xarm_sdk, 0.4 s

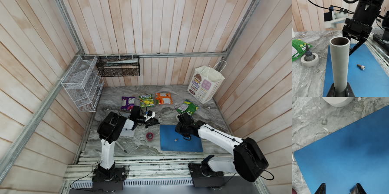R 251 -178 71, 36 14 -92, -47 -83 -31, 40. L 302 -28 115, -16 -98 -11, -99 16 2, 13. Camera -117 61 905, 64 -1 -76, -3 -100 -2
right.set_servo_cartesian([250.9, -178.1, 71.2, -161.5, -13.4, -33.8])
right.set_gripper_position(358)
left.set_servo_cartesian([302.3, -28.3, 115.1, 171.1, -83.6, -90.3])
left.set_gripper_position(115)

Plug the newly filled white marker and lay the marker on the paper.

right.set_servo_cartesian([213.2, -170.0, 67.9, -175.7, -14.6, -46.7])
right.set_gripper_position(306)
left.set_servo_cartesian([302.2, -28.2, 115.1, 171.1, -83.6, -90.3])
left.set_gripper_position(0)
